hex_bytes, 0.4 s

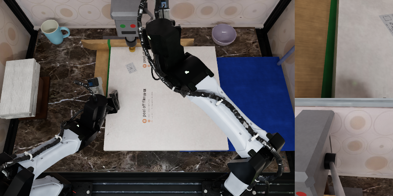R 24 529 466, -9 27 96, 100 1 9, 32. L -161 816 358, 15 53 83, 96 -29 1, 61. Camera 942, -1 92 39, 100 1 0

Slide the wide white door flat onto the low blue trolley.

800800800800800800FFF7AC95283E7FC801803595
